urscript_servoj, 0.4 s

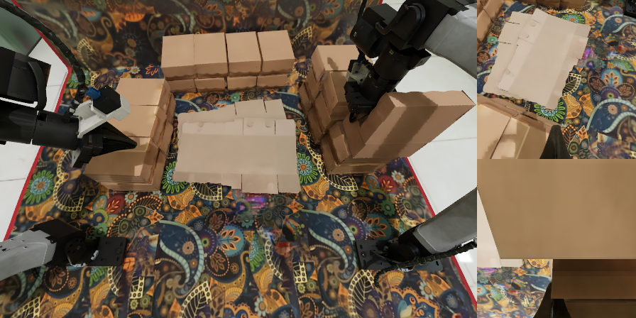R joints 22 103 101 -89 0 21, 299 -277 192, -2 0 -100, 3 -100 0, 2. L joints -22 59 63 -62 32 39, 189 229 243, 22 -65 -73, -94 -34 2, 0. Camera -33 1 617, 45 1 -89, 1 -100 -1
servoj([0.3924, 1.7990, 1.7552, -1.5449, 0.0001, 0.3648]) # right
rq_move(250) # right
servoj([-0.3804, 1.0342, 1.0925, -1.0817, 0.5514, 0.6775]) # left
rq_move(255) # left

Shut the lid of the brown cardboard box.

servoj([0.4008, 1.8054, 1.7404, -1.5203, 0.0001, 0.3669]) # right
rq_move(255) # right
